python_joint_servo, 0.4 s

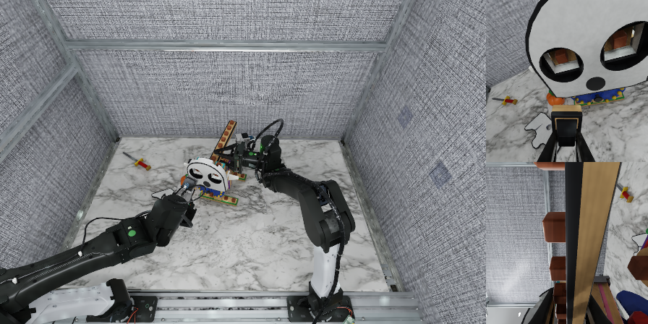R joints 22 111 72 40 -57 91, 420 19 249, 18 98 0, -1 1 -100, 27. L joints -54 61 47 -20 -40 -2, 271 111 227, 89 -14 -44, -31 -89 -33, 18. Camera -128 -60 869, 64 -1 -77, 0 -100 1
right.servo_j([0.384, 1.939, 1.258, 0.704, -1.002, 1.588])
right.gripper.move(0.027)
left.servo_j([-0.943, 1.070, 0.818, -0.347, -0.693, -0.037])
left.gripper.move(0.018)

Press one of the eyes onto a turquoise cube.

right.gripper.move(0.000)
left.servo_j([-1.087, 1.119, 0.665, 0.295, -0.832, -0.019])
left.gripper.move(0.000)
